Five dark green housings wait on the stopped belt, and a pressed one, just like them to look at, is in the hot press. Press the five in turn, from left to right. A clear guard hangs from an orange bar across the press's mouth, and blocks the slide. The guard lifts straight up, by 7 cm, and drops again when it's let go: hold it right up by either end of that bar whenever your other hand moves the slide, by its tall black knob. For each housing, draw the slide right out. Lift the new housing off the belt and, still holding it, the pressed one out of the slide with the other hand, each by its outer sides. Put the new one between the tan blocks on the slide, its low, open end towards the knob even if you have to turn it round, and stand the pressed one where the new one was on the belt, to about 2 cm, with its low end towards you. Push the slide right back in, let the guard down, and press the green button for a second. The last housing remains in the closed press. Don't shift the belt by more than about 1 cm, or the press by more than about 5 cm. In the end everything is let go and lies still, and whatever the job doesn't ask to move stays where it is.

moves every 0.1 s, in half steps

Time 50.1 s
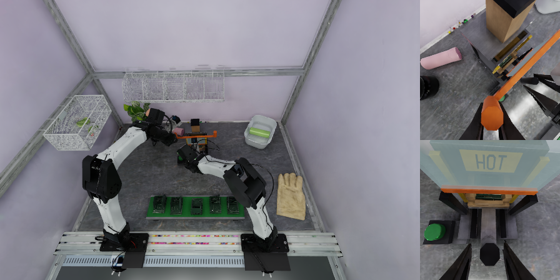C551 R479704388497569573600496507040 L452683399538582543576498435018

L511454514511500491490
L510456513513500490490
L510456513513500490490
L510456513513500490490
R499500501499500501460 L510460513515502490490
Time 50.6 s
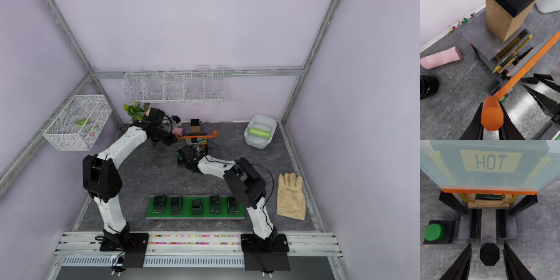C551 R479704388497569573600496507040 L452683399538583542576498435018

R499500501499500501460 L509464514515502490490
R499498499501500501481 L506474508515502490490
R500498497501500501480 L503482503514502491490
R507498470503502500481 L504484501513502490490
R515500445 L503486500513502490490
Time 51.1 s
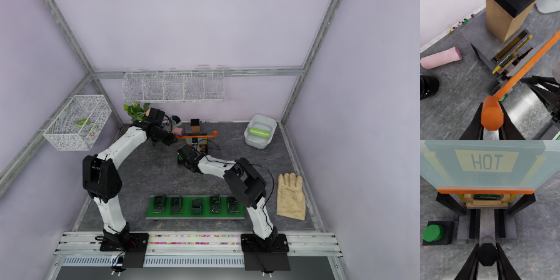C551 R480704387497569573600498506020 L452683399538582542576498435018

R522500401501504499490 L504486499511502491490
R526502363500506494490 L504486499511502491490
R527504350499504493490 L504486499511502491490
R527504353499504493490 L504486499511502491490
R521502370497502494490 L504486499510502493490
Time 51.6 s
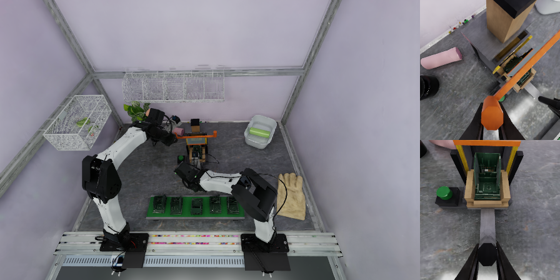C551 R481704367497568573600498506020 L452683399538582543576498435018

R516502387499500496490 L504486499510504493490
R512502414 L504486499508504494490
R511500432 L504486499508504494490
R511500452499498496490 L504486499507504496490
R510500462 L504486499504504496490
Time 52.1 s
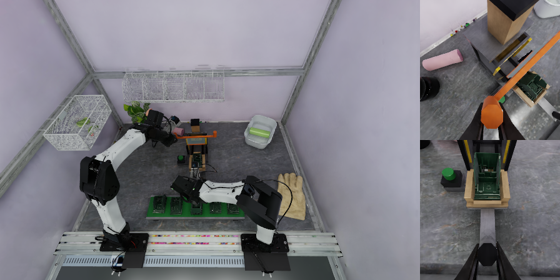C551 R481704353497568573600498505020 L452683399540580546576499435018

R508500469499496496490 L507486501506504497490
R508500474499494496490 L507484504506504497490
R507500482499494496531 L509498511510504496490
R506500486499494496531 L510512518514504494490
R517496486497496492524 L511548517514504494490
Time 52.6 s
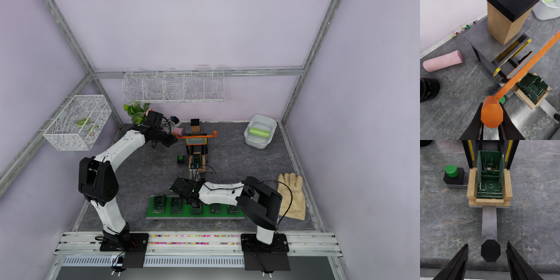C551 R480704351497568573600498507049 L452683399541578547576499435018

R531492488494500489500 L511582517511504497490
R537464483496502487500 L507614510501502501490
R534432474496502487500 L501646504490502507490
R518396467496504496515 L500650500483502511490
R505378460496508501515 L499656496478500517490
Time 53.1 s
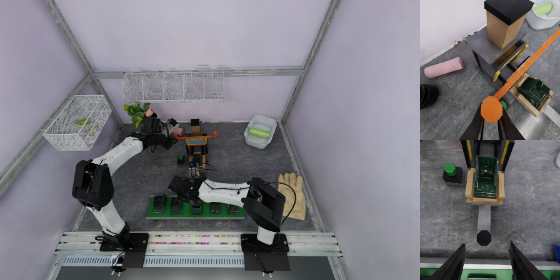C551 R482698349501571570599491508056 L453684400547570554576500435018

R482406441490510502507 L499648496476500519490
R468444427484514499500 L499644496476500519490
R450488411479514496500 L499642496476500519525
R440524407473514493500 L499642496476500519525
R441546411474514495500 L496644493475500520521
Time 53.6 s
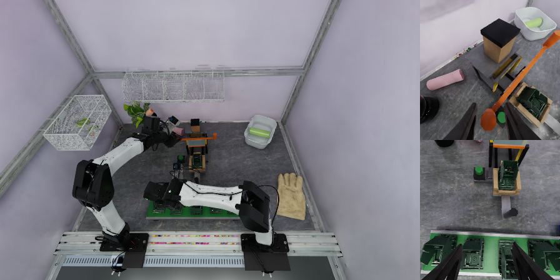C551 R464686335497576564600498507064 L457679403554560560573503432041

R444546423479512499500 L471678475456492530500
R468540447487512499500 L459694468447488534500
R490534465493510496500 L456694468447488534500
R508522483496508496500 L459678468451490533500
R515508493499508496500 L463644466458492529500
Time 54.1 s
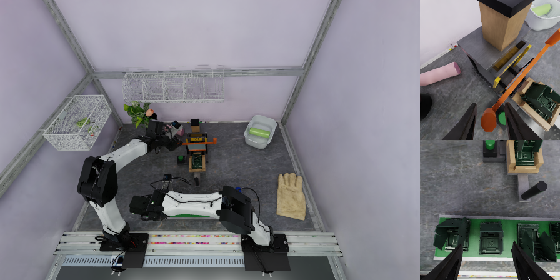C551 R455693326498581559600499505064 L456692402549568555574501433041

R516502496500506497500 L471600472468494522500
R516500496 L479564476475496514500
R514500497 L486538480483498509500
R514500497 L493522485487498504500
R514500497 L499510493493500501500
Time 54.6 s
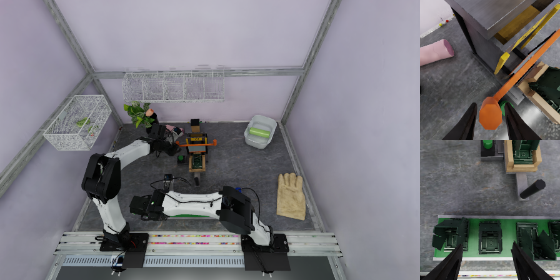C551 R456693326500581559600498503064 L452702399542577548575500434041

R510500498 L500504497
R507500499
R506500500 L504494504
R504498501 L506490506
L506490506
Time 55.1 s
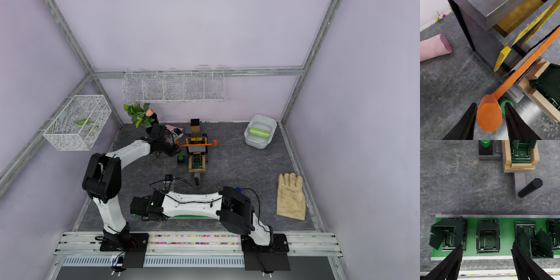C551 R457693326501581558600498502064 L452703398541578546575499434041

L504492504
L503496503
L501496501
L503496500
L503496500
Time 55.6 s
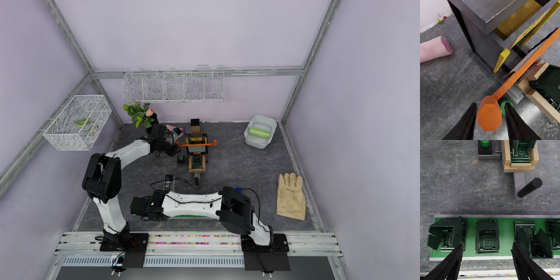C551 R457693326501581558600497502064 L452702399542578546575499434041

L503496500
hold
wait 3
R504494518507496507500
R507490538516494513500
R535488559523490514500 L500498503501498499460
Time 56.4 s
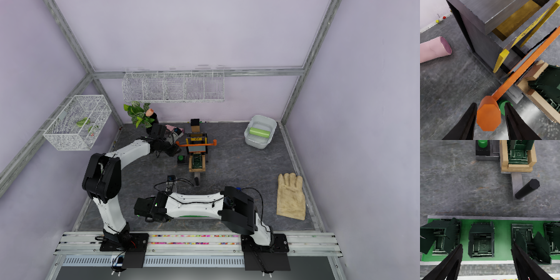C551 R459695326501580560600496504064 L453702398542578546575499434041

R552480582528490517500 L500498503501498499460
R566482593530490515500 L499500499500500500481
R563484593528490514500 L501500493497500500484
R540500584523490511500 L498488487493500501484
R523516576517492508500 L497476480490500502484
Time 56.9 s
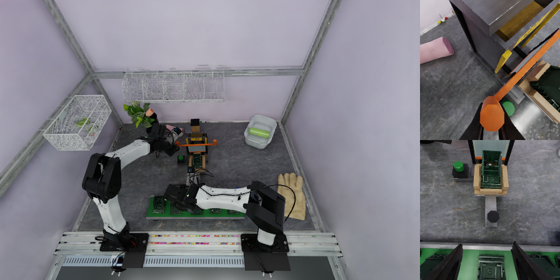C551 R479696341498571570600497506064 L452702399541578547576499434018

R498526568510492507500 L497444480490500502490
R485532564507494507500 L497418480490500502490
R481528551503494506476 L498398487496500499490
R483538540500496500476 L500388494503500497490
R487536521497496500488 L503404497507500496490
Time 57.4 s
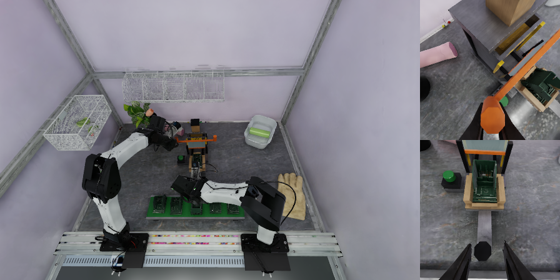C551 R482702353499567574600496506041 L452691399540581543575498434018

R486528511496496501500 L506418500510500493490
R484518504497496503500 L504436501511500494490
R484514504496496504500 L504446501511500494490
R484516504496496504500 L504448501511500494490
R486516503496496504500 L503448503511500494490
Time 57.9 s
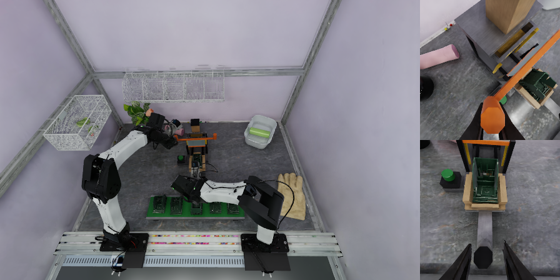C551 R482703353498567574600496506040 L452689399540581543575498434018

R489514503 L504448501511500494490
R492510500 L504450501511500494490
R494504500 L504452501511500494490
L504462501508500494490
L504476501506500497490
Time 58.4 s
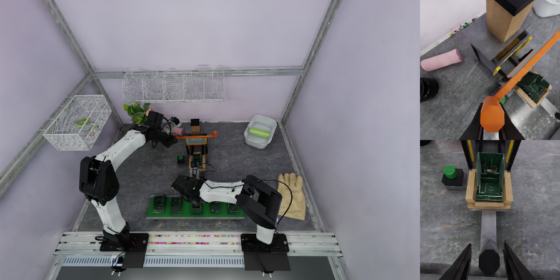C551 R480704353496569573600497508040 L452684399541579546576499435018

L503488503
L504488501
R501500501501500499460 L503488503
R501500501501500499460 L503488503
R499498501500500500481 L504488501
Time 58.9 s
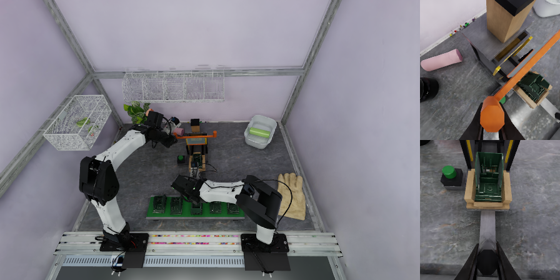C551 R481704354497569573600497508020 L452684399540579546576499435018

R499500499500500500481 L504488501
R500500500500500500481 L504488501
L503488503
R501500499 L504488501
R504500490 L504490501
R507500482501502499490 L503490503
R508502472 L504490501
R508502463 L504490501
R508502460500500497490 L503490503
R507502462 L503490503
R507502470497496497490 L503490503
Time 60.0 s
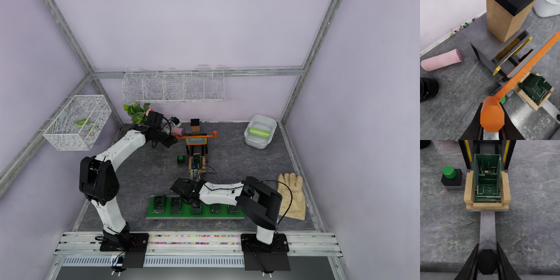C551 R481704352497567574600498505020 L452684399540579546576499435018

R505502472496496496490 L503490503
R505502472496496496490 L504488504504500496490
R505502472496494496490 L504488507506500497490
R503502477496494496531 L506500514510500496490
R503502483496494496531 L509514520514500494490
R511498483494496492524 L507546518513500493490
R524490490494500489500 L507580518511502494490
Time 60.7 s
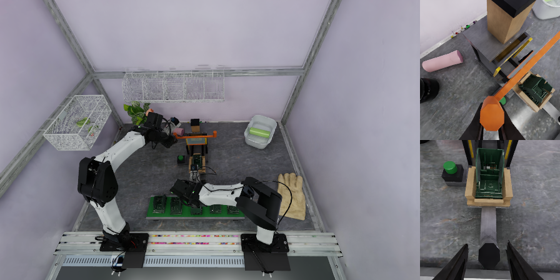C551 R481705350497568573600496507049 L452684399542577549576500435018

R530460484494502489500 L503610511504502499490
R527430479494502489500 L500638503496502501490
R508392472494504497515 L500632500490502504490
R495372465494506503515 L497618497489502506490
R470398442490508504507 L497606497486502506490
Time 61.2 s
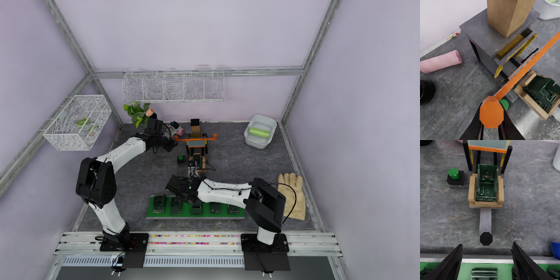C551 R480692347500571571599493507064 L452690399543574552576501435018

R457434424483510503500 L499602496486504506490
R440478410477512500500 L499600496486504506526
R430514406473514496500 L497600497486504506526
R433536412476514496500 L497602494485502507521
R436540420480512500500 L483618486476498513500
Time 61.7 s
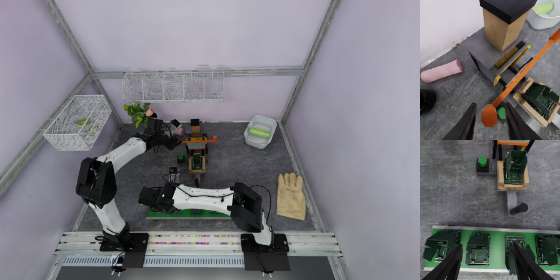C551 R460689332498578562600497506064 L455687402548568555575502434042

R464534442486510500500 L477626478472496517500
R483526463492508500500 L477618478473496516500
R501510482496508499500 L480582483480498514500
R506500491499506499500 L486538492490498510500
R507494496500506500500 L491508497497498506500
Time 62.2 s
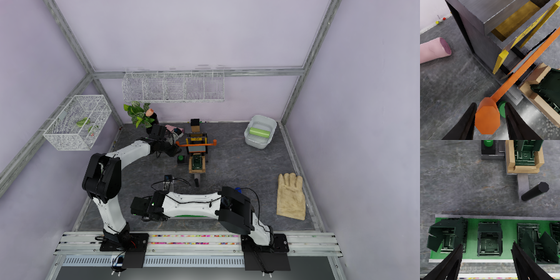C551 R456695326499581559600497504064 L453703399543577547575498434042

R507492496 L494500500
R507492496
R507492496
R507494496 L501496499
R504494496 L501496501
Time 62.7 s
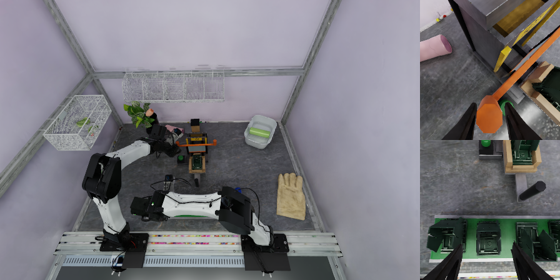C551 R457694326501581559600498502064 L452703398541578547576499435042

R503496497 L501494501
R501496499 L501494501
L501494501
L501494501
L501494501
L501494501
L501494501
L501494501
L501494501
L500494503
L501494501
L501494501
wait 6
R497506503
R494512503500498503500
R496528504
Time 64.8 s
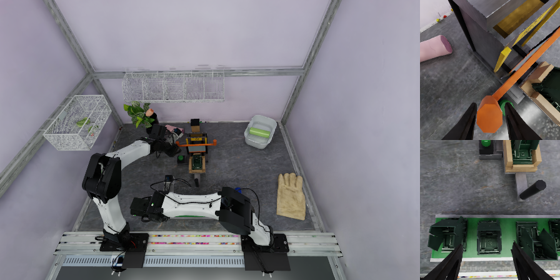C551 R456694326500581559600498502064 L452703398541578547576499435042

R501542504
R501550504
R497550503
R496546501500498500500
R497546503
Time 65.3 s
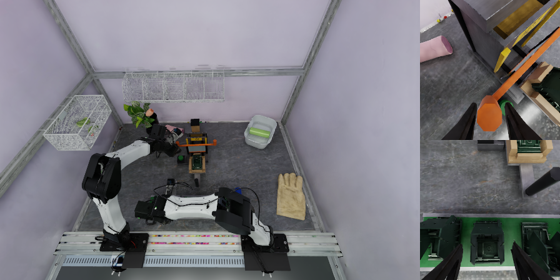C551 R457702326499581559600499503064 L452703398541578547576499435042

R500538503
R501534504
R500526503
R501524501
R504524501499498493500
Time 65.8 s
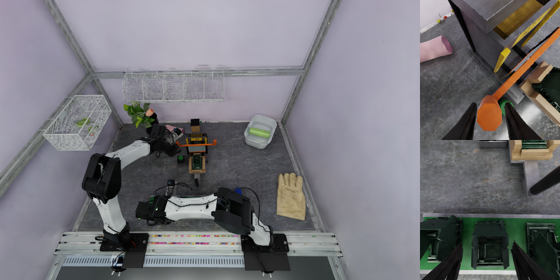C551 R456704326498580559600501503064 L452703398541578547576499435042

R507524501499498493500
R507522501499498493500
R506516500
R500506500
hold
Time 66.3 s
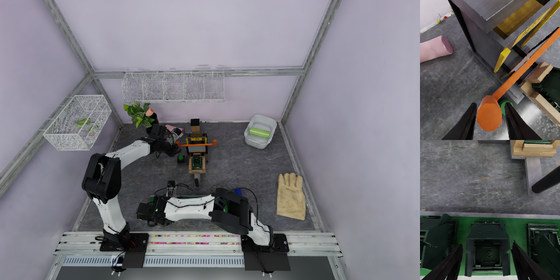C551 R457707326500581559600497505064 L452703398542578547576499435042

hold
hold
R500500500500502500460
R500500500500502500460
R500500500500502500460
R500500500500502500460
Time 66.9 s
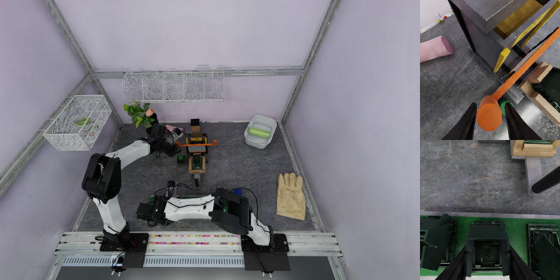C551 R457707326500581559600497505046 L452703398542578547576499434042

R500500500500500500460
hold
R500498500
R503484500
R506470500500500497490
R506440500 L500502497
R501412499 L499504496497502500500
R504394499 L493488485493502501500
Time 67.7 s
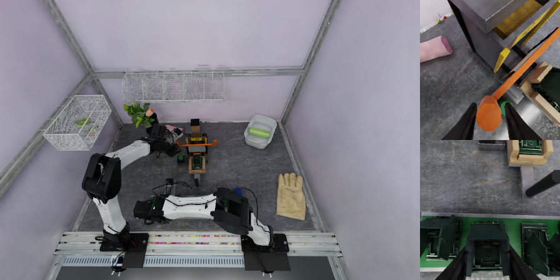C551 R457702326501581559600495505046 L452703398542578547575499434042

R510384498 L488474472489502503500
R524394504499498504490 L480440466492500503500
R533404512502496510490 L474416463494498503500
R575428526500494508490 L467408479499482507530
R606446537500492508490 L460416495503464511530
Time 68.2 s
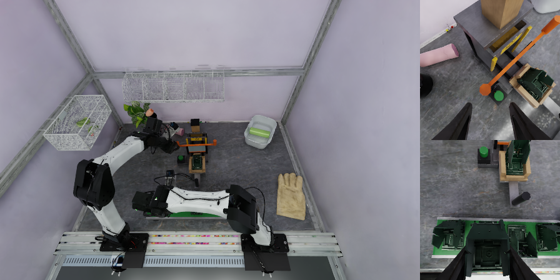C551 R463687329501581559600496505046 L451686395541577548577499436063

R639462544499488507490 L486464486496440516516
R642470550499486510490 L512510470485422519500
R641474551500484511490 L557544447476414516500
R635478551500482511490 L573556440473406516500
R624480548500482511490 L577570450475406512500
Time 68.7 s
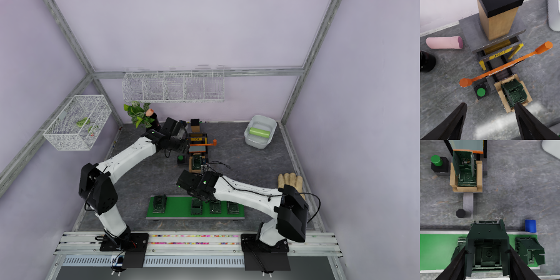C551 R498685340502582557600494504046 L467681387519582554595500467071

R614482547502482510490 L575582453475408512500
R587484537503486508490 L558578467480424509500
R565486530506490506490 L548564480487440507500
R527488518506490506490 L511550491494458509500
R503488508506488508490 L486540500497470511500
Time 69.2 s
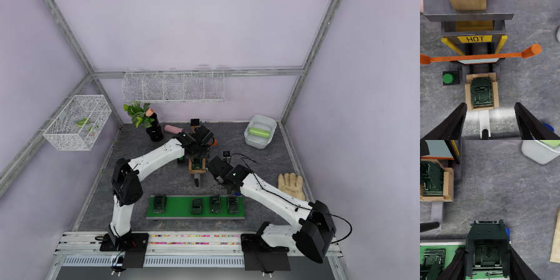C551 R517684347504583556600493504046 L485688381505586550600495498071

R489488503506488511490 L472542503497478514500
R487486502506492511490 L475546506497486514500
R487486502506494511490 L477560506499490516500
R487484502506494511490 L479574507499492516500
R487484502506494511490 L477592506499492516500
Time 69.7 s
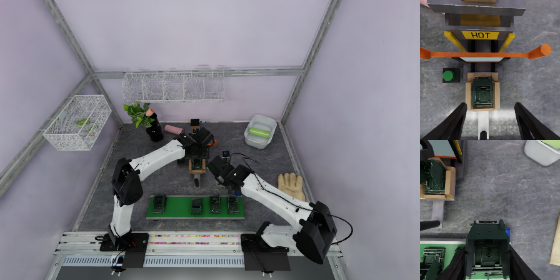C551 R517684347501583556600494507046 L484691381503587550600495503071

R490486502507496510490 L480596506499492516500
R493492501504498507490 L482590507500494514500
R496498501 L483584509500494514500
L482574507500494514500
L480564506499494516500
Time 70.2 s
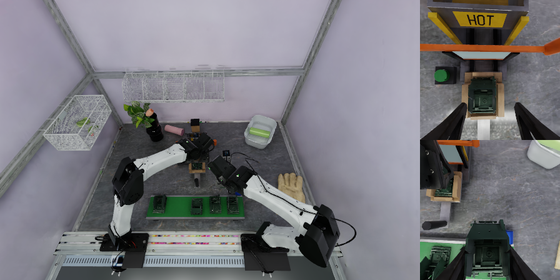C551 R516682347497581558600498508046 L484698381502587550600496504071

L480562503497494514500
L480562500496494516500
L480562500496494516500
L480562500494496514500
L479562499494496514500
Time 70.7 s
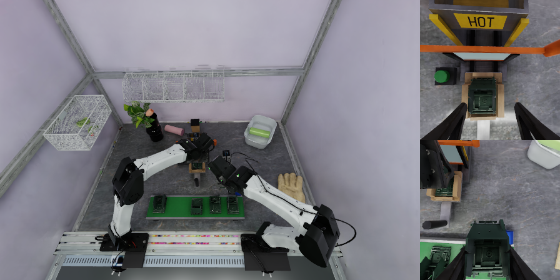C551 R516682347497581558600498508046 L484698382502586551600495504071

L479562499494496514500
L480562495492496514500
L480562492489498514500
L480560489489498514500
L480560489489498514500
L476550485486498517500
L470540479483498520500
